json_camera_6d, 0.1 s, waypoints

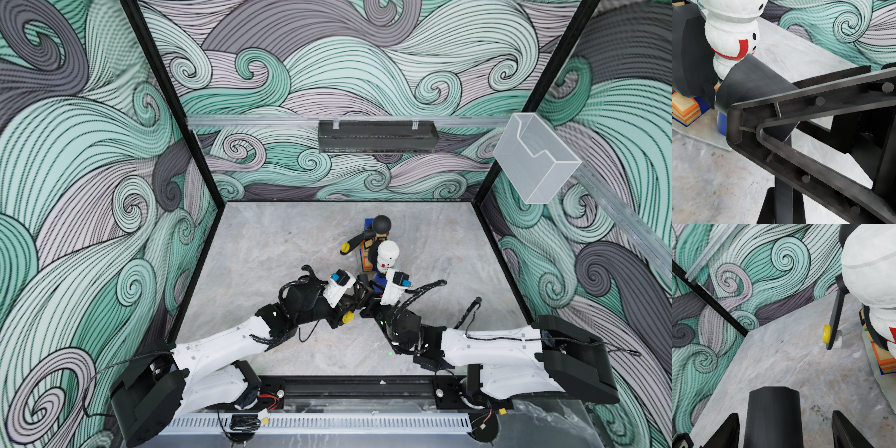R 79 165 753, -42 -59 69, 75 21 63, 55. L 49 217 758, 82 -1 57, 51 48 -72, 8. Camera 869, 0 -66 -75
{"right": {"position": [0.079, 0.165, 0.753], "rotation": [0.515, -0.779, -0.359, 0.750, 0.206, 0.629], "gripper": 0.055}, "left": {"position": [0.049, 0.217, 0.758], "rotation": [0.266, -0.880, -0.395, 0.508, 0.475, -0.718], "gripper": 0.008}}

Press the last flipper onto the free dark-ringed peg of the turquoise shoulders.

{"right": {"position": [0.076, 0.161, 0.747], "rotation": [0.533, -0.775, -0.339, 0.727, 0.215, 0.652], "gripper": 0.054}, "left": {"position": [0.048, 0.216, 0.758], "rotation": [0.271, -0.883, -0.384, 0.511, 0.470, -0.719], "gripper": 0.000}}
